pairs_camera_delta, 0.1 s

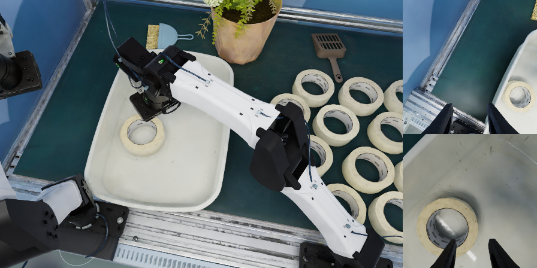R -125 -66 761, -24 19 95, 79 -53 31, 37. L -356 -104 607, -15 1 99, 95 -28 15, 42. Camera 746, 0 -47 -88

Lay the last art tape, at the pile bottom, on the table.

R: position x=-6 y=+0 z=+12 rotation rx=+1.4 ry=-0.3 rz=+0.2 grip=+1 | L: position x=+0 y=+0 z=+0 rotation rx=-0.1 ry=-0.1 rz=+0.1 grip=+1
